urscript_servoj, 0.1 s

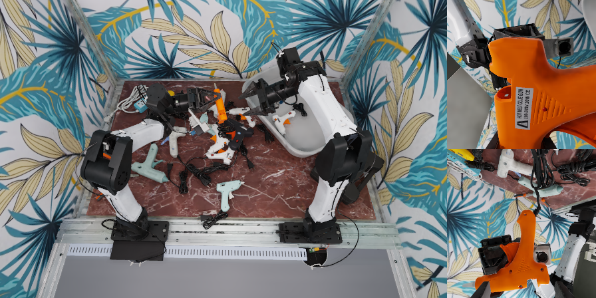R joints 16 107 109 -71 -56 94, 348 -59 295, -4 86 -51, -93 -23 -30, 56. L joints -18 99 59 58 65 103, 361 26 319, 10 -99 12, 48 -6 -87, 29. Camera -167 -9 928, 49 2 -87, 2 -100 -2
servoj([0.2877, 1.8592, 1.9055, -1.2348, -0.9801, 1.6441]) # right
rq_move(102) # right
servoj([-0.3079, 1.7345, 1.0375, 1.0122, 1.1405, 1.7926]) # left
rq_move(174) # left

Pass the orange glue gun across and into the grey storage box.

rq_move(101) # right
servoj([-0.3089, 1.7042, 1.0662, 1.0143, 1.1465, 1.7775]) # left
rq_move(255) # left
